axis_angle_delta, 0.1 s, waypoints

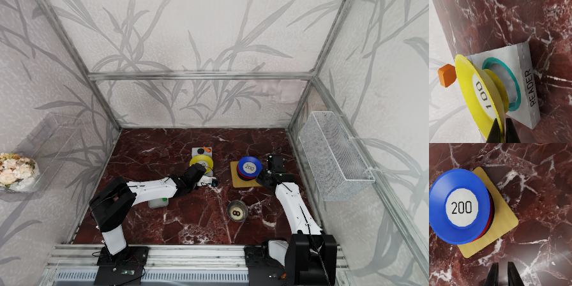R 296 -310 122, 47 -1 -88, -51 -82 -27, 12. L 361 12 72, 72 -14 -68, -66 19 -73, 3. Camera -107 -85 905, 63 1 -78, 1 -100 -1

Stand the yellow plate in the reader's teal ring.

right position: -0.1 -0.1 0.0; rotation: 0.86 -0.17 -0.49 0.7; gripper: 1.2
left position: 0.7 -0.2 0.6; rotation: -0.23 -0.67 0.71 2.8; gripper: 0.0
